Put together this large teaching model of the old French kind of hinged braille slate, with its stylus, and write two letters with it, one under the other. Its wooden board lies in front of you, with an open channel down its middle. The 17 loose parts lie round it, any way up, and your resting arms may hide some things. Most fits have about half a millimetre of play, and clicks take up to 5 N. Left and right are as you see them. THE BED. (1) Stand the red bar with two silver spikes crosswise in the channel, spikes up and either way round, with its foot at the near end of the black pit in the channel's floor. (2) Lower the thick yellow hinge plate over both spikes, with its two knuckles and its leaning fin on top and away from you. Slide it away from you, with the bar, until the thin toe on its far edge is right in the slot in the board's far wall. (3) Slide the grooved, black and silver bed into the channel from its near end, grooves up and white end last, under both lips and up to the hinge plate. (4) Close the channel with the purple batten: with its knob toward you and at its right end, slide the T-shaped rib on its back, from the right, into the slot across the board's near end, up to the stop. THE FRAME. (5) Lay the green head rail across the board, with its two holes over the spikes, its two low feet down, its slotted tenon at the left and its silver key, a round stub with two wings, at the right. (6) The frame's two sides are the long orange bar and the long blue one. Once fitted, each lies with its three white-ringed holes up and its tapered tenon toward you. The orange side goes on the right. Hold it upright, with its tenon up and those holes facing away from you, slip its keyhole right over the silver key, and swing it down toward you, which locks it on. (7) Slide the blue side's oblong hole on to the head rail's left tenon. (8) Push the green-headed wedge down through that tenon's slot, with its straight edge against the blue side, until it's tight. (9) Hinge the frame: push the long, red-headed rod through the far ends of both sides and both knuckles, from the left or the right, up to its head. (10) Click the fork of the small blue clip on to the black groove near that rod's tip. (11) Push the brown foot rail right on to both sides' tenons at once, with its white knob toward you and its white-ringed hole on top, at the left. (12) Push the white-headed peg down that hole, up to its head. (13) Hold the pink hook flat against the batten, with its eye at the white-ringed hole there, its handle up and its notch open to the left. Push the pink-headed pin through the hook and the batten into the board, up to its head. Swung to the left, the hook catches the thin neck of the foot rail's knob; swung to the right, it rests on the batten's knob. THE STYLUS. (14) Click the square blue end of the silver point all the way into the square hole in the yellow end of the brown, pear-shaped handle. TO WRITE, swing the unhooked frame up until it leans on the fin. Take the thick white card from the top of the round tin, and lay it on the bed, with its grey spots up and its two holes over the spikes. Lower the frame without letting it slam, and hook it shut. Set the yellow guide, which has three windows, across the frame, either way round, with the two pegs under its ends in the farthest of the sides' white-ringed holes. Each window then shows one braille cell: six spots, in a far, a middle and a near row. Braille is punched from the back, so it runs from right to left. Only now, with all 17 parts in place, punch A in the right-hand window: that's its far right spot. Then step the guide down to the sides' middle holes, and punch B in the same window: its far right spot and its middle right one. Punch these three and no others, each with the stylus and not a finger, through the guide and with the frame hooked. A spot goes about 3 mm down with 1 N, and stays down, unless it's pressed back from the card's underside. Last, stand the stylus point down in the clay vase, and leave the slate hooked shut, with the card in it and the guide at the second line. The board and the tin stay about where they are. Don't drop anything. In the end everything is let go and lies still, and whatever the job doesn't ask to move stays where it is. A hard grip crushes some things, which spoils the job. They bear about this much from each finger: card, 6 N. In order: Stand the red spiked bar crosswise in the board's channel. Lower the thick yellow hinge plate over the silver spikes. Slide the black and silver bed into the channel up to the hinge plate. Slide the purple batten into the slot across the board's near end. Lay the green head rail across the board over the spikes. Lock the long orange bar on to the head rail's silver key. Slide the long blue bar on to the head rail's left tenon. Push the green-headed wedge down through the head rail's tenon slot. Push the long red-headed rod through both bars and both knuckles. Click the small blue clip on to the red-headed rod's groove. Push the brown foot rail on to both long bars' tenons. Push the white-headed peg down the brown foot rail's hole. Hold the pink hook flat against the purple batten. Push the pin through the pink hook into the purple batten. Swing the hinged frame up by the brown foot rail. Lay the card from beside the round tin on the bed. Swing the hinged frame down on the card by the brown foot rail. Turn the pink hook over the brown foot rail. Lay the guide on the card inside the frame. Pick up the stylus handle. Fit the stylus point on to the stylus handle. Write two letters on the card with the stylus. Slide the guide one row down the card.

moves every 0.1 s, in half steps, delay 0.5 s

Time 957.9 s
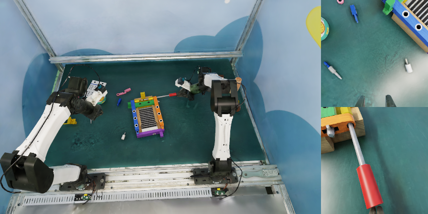C558 R520731412419558506509502600000 L429693361522591535585500447021

R498498498
R500500500
R500500500500500500500
hold
